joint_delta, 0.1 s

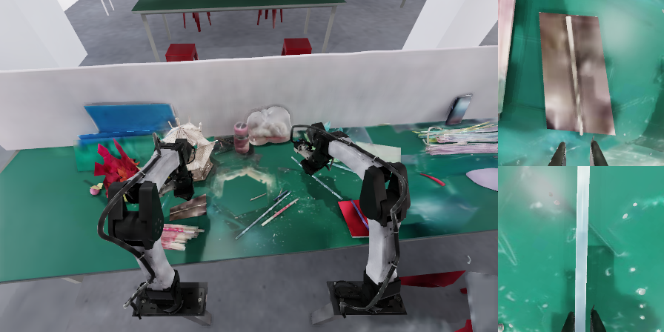R joints 15 124 103 -55 0 -20, 464 -185 72, 26 8 -96, 56 -82 9, 10. L joints -3 106 83 -69 -1 -105, 335 299 86, -1 3 -100, 97 23 -1, 16. Camera -117 60 825, 63 1 -78, 0 -100 -1

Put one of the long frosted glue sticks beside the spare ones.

R450475474514475370495 L468496492505494542505
